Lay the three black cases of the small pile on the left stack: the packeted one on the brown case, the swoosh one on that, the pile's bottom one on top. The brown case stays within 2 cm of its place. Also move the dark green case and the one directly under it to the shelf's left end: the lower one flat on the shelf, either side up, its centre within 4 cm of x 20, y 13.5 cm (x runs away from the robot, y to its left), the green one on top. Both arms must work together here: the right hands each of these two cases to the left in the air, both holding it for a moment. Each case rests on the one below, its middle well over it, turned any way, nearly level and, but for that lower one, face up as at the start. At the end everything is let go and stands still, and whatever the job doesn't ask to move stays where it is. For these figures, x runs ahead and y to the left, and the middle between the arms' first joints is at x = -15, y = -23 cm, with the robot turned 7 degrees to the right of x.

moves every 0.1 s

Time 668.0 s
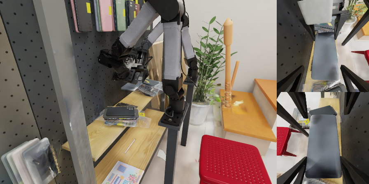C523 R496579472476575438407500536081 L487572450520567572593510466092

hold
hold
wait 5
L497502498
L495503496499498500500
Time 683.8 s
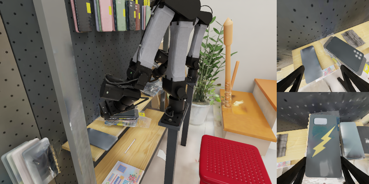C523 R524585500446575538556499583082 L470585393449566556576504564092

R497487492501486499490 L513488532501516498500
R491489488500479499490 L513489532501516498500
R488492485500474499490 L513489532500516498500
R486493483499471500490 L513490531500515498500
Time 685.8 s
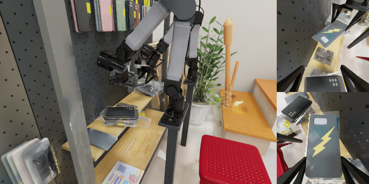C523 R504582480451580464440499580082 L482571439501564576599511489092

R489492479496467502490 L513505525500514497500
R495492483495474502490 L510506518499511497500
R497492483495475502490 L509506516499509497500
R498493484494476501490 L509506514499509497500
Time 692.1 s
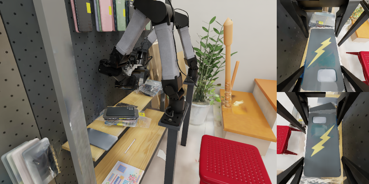C523 R497580471478578441407500536091 L490581451528566570593498464082

R502495503 L492500479500497500490
R503492507499501500500 L488499467500492500490
R505489510499503500500 L487498459500488501490
R506487510499503500500 L491497463500489501490
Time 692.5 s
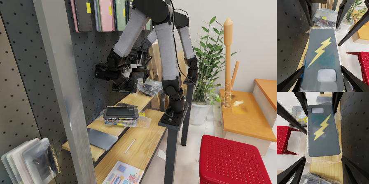C523 R497580473477578441407501537091 L486582441522566572597496474082

R509484512499504501500 L489494463501486502490
R512482514499507501500 L487493462501483503490
R512485512499506501500 L491495470501486502490
R514487510499508499500 L488494470501485503490
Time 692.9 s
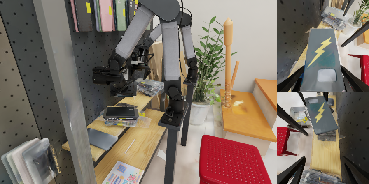C523 R498576477473577443409499542091 L483581429509566575600495492082

R514489510499509499500 L485494468501483503490
R513491509499509499500 L487495472501485503490
R512490511499510500500 L484494469501483504490
R511490512500512500500 L482495467500481504490
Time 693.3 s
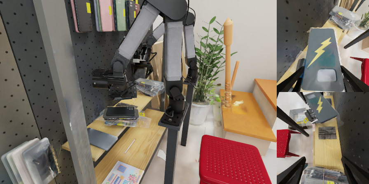C523 R502574479470577443413502549091 L481581420497566575599495509082

R509492511500510500500 L484495472500484504490
R506490512501511501500 L482495469500482504490
R506490514501512502500 L481496466500481504490
R509490515501514502500 L480497460500476504490
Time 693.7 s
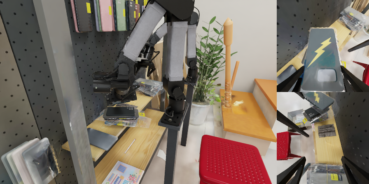C523 R505572482466577446418503557091 L477581410482566573596494529082

R509488517501515502500 L478498458499475505490
R507487517501516503500 L478498460499475505490
R507488517501516503500 L477499460498474505490
R508489517501516502500 L476500461497473505490
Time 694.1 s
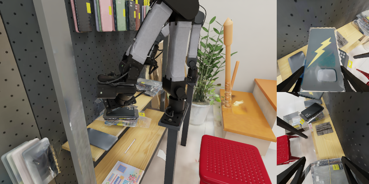C523 R508569486459577452426503567091 L474582399464565567585493553082

R508489517501516502500 L476501461497473505490
R508490518502516502500 L475502459495472505490
R509491518502516502500 L474502457495471505490
R509491518502516502500 L473506457494471505490
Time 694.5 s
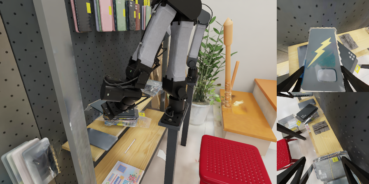C523 R511566490453577458436502577091 L471585390449565556568491572082

R509491518501516502500 L472508456493470505490
R509492517501515501500 L473520460493473505490
R509493516501515501500 L475531464494476505490
R507496512501511500500 L479524471494483505490
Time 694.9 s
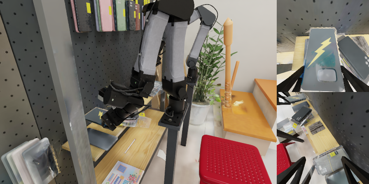C523 R513562494446577465446501584091 L469594385441567545551488585082

R509498511501510500500 L478521475492488508490
R509499510501509499500 L475516477491492511490
R509500509501508499500 L480517481491494509490
R508500508501508499500 L484516484492495508490
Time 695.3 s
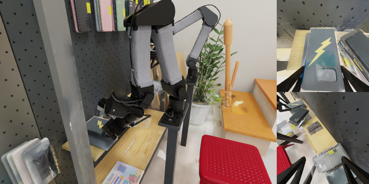C523 R514561496444576468451500587091 L468602383439567541546489588082

R508501507501507499500 L482511484491496509490
R509502507501507499500 L483512485492496508490
R508501507501506499500 L484510485492496508490
R507502506501505499500 L484503485492496508490
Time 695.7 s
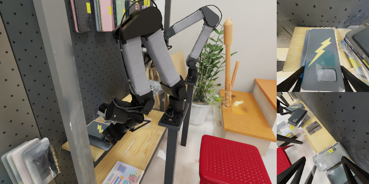C523 R515560497443577470454501589091 L467608382437567540546490588082

R506502505501504499500 L483502485492497508490
R506502505501504499500 L484502486493497507490
R506502505501504500500 L486506487494497505490
R506501505501504500500 L486506487494497505490
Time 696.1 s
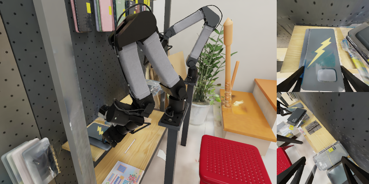C523 R516561497443577471456501590091 L467610382436566539546491589082

R505500505501504500500 L484505486493497506490
R503500504 L486505487493497505490
R502501503 L487503487494497505490
R502502502 L489503488494497503490
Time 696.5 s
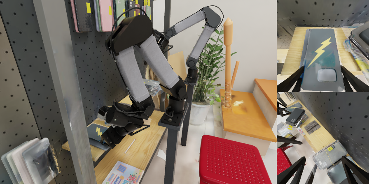C523 R516560498442577473458500591091 L465611382435565539546494589082

R502501501 L490502488495497503490
R502501501 L490502488495497503490
R502501501 L491502489495497503490
L491502489495497503490
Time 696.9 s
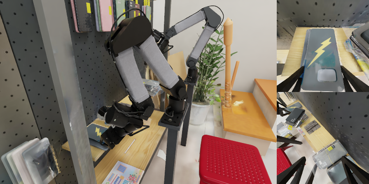C523 R517560498442577473458500591091 L465611381434565538546495589082

L492501490495497502490
L494501491496497501490
L496500494497498500490
L498500497
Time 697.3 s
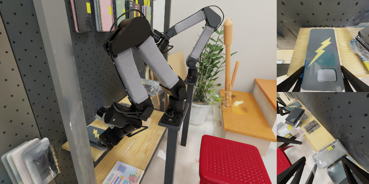C523 R517561499442577474458500591091 L463611379432565534544499590082

hold
hold
hold
hold
L501500500500499500514
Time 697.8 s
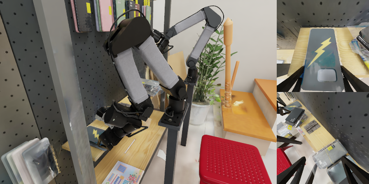C523 R517561499442577474458500591091 L463611379432565534544499590083

L501500500500499500511
L501500500500500500509
L501499502
L501499503
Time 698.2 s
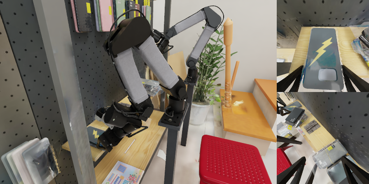C523 R517561499442577474458500591091 L463612378432566532543499590092

L501499503
L501499502
L501499503
L502488502
L503478502
L508459502
L512446503
L520445506503502498500
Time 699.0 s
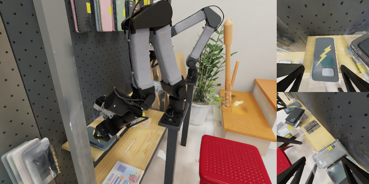C523 R517561499442577474458500591091 L462596377427562530542506590092

L528452508505501494500
L532469511507501490500
L533481514507502488500
L526496513507502488500
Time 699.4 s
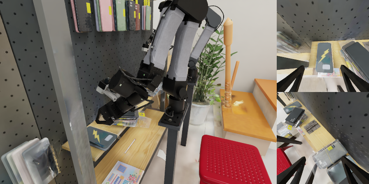C523 R517561499442577474458500591091 L467582378428562530542506590092

L518501510506502491500
L510502506505502494500
L504498503503502498500
L501495501
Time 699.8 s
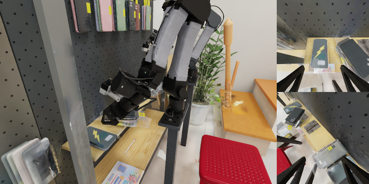C523 R517561499442577474459500591091 L470584380432566532543500590092

L500494500
L499494500
L498494500
L498496500
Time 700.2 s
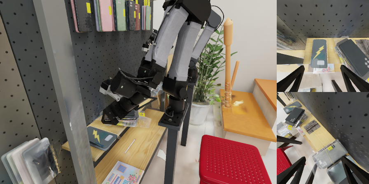C523 R517561499442577474459500591091 L470583380433565534544499590092

L499498500
hold
hold
hold
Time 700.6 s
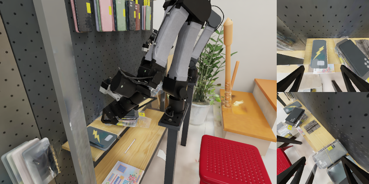C523 R517561499442577474459500591091 L470583380432565534544499590092

hold
hold
hold
hold
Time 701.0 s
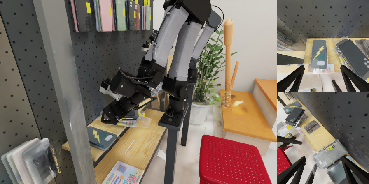C523 R517561499442577474459500591091 L470583380432565534544499590092

hold
hold
hold
hold
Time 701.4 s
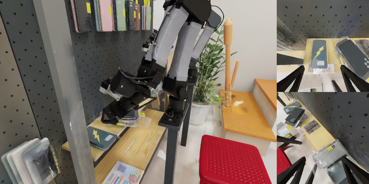C523 R517561499442577474459500591091 L470583380432565534544499590092

done
